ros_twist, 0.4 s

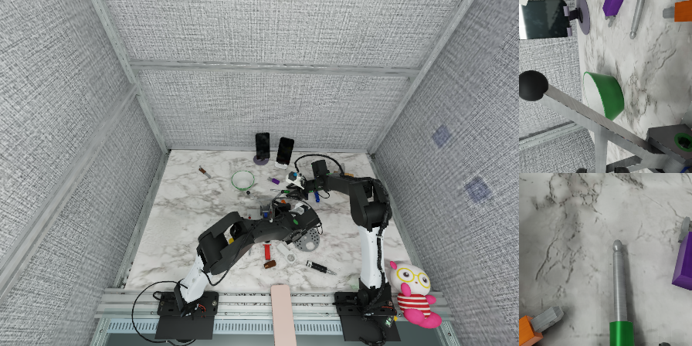R 464 -80 18, 14 79 -60, 99 -17 0, 41. L 340 4 109, 86 31 -41, -42 -3 -90, 16. Camera -100 82 882, 62 -2 -79, 0 -100 2

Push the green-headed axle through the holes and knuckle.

right_twist: {linear: {x: 0.000, y: -0.001, z: -0.001}, angular: {x: 0.00, y: 0.00, z: 0.00}}
right_gripper: {position: 0.041}
left_twist: {linear: {x: 0.000, y: 0.000, z: 0.000}, angular: {x: 0.00, y: 0.00, z: 0.00}}
left_gripper: {position: 0.015}
